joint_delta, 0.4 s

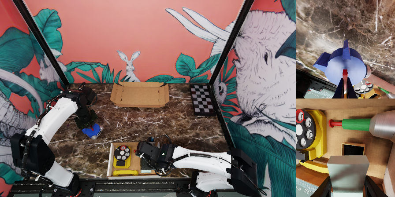R joints 70 72 44 -42 4 66, 103 -56 77, 18 31 -94, 8 -95 -30, 49. L joints -13 92 83 -81 0 -48, 272 240 153, -1 1 -100, 56 -83 -1, 7. Camera -126 -58 870, 64 -1 -77, -1 -100 0

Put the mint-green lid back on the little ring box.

R495508486507495501493 L500500500500500500493
